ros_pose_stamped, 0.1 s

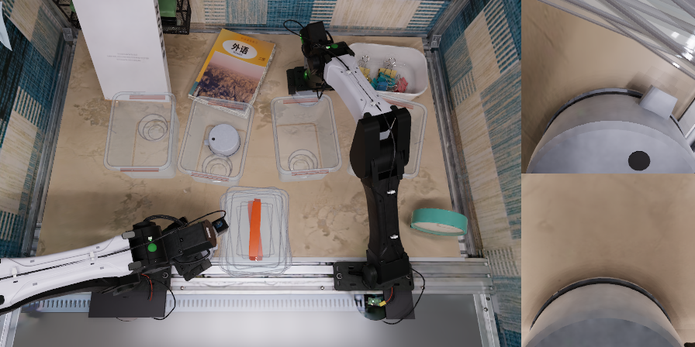R 534 -156 33, 31 2 -95, 11 -99 2, 85. L 65 146 37, 10 -17 -98, -85 -52 0, 86. Camera 1 3 877, 30 -2 -96, 0 -100 3
right_pose: {position: {x: 0.5343, y: -0.1557, z: 0.0335}, orientation: {x: -0.986, y: -0.055, z: -0.158, w: 0.001}}
right_gripper: {position: 0.0851}
left_pose: {position: {x: 0.0655, y: 0.1455, z: 0.0373}, orientation: {x: 0.868, y: -0.486, z: 0.088, w: 0.051}}
left_gripper: {position: 0.0860}

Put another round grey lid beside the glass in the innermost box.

right_pose: {position: {x: 0.5293, y: -0.1566, z: 0.0393}, orientation: {x: -0.988, y: -0.055, z: -0.147, w: 0.006}}
right_gripper: {position: 0.0847}
left_gripper: {position: 0.0853}
